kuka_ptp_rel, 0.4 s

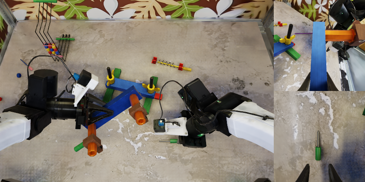R joints 33 81 44 -42 -13 -54, 192 -133 54, 1 27 -96, 100 -2 1, 32. L joints -14 80 31 8 66 8, 239 84 148, 6 -96 -26, -84 -19 50, 22. Camera -6 -5 720, 48 1 -88, 1 -100 -1

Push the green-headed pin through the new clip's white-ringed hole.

R: PTP_REL {A1 0.01, A2 0.24, A3 0.05, A4 0.17, A5 0.01, A6 0.04}
R: GRIP(31.4)
L: GRIP(0.0)
